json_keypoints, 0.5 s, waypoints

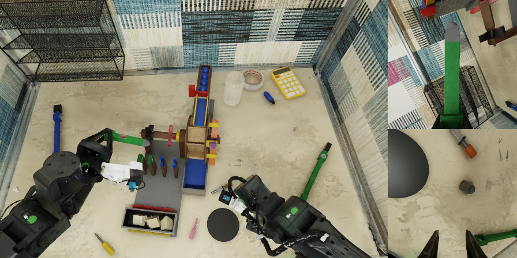R 172 -224 89, 33 -6 -94, 84 -43 33, 33. L 324 152 269, 92 -22 -32, -20 42 -88, 20. Camera 19 -46 827, 49 -2 -87, -5 -100 -1
{"right": {"points": [132.4, -216.7, 201.8, 149.7, -212.7, 80.1, 194.9, -235.5, 97.6]}, "left": {"points": [213.4, 178.3, 306.8, 320.1, 160.7, 251.0, 328.3, 143.6, 286.7]}}

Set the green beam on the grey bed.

{"right": {"points": [155.8, -282.3, 200.2, 195.3, -274.2, 84.0, 214.4, -321.7, 99.5]}, "left": {"points": [213.4, 178.4, 307.0, 322.1, 156.5, 260.3, 326.2, 148.0, 278.0]}}
